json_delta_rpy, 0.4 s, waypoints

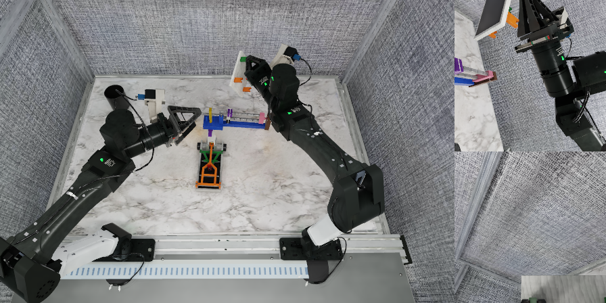R 474 -98 363, 92 38 -4, 17 -50 -85, 6. L 269 59 352, 51 -86 -7, -26 -23 94, 91. Camera -144 -15 923, 48 -2 -87, -1 -100 2

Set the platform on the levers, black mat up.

{"right": {"position": {"x": -122.3, "y": 34.4, "z": 23.3}, "rotation": {"roll": 34.3, "pitch": -7.0, "yaw": 7.6}, "grip": 0.00}, "left": {"grip": 1.00}}
